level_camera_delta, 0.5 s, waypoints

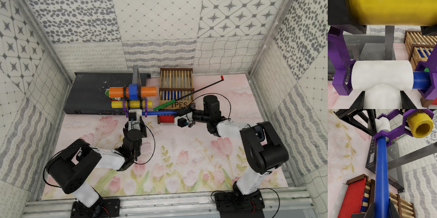R 40 781 514, -89 28 35, -2 -81 59, 19. L -147 800 492, -5 18 98, 100 0 6, 41. Camera 928, -2 82 57, 100 2 0

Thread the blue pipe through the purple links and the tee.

R520498502500499499481 L504500499500502499459
